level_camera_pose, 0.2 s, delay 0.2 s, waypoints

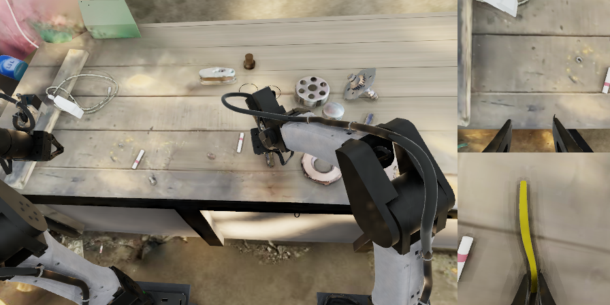R 49 684 422, -4 89 46, 99 -2 13, 8. L -490 575 360, 4 91 41, 100 -1 -6, 40. Camera 700, -8 86 50, 100 9 0
R512671355496589546599498513008 L378644340504591541600499494040

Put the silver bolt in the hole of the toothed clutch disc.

R511671355493588546599500516030 L378644340504591541600498493040
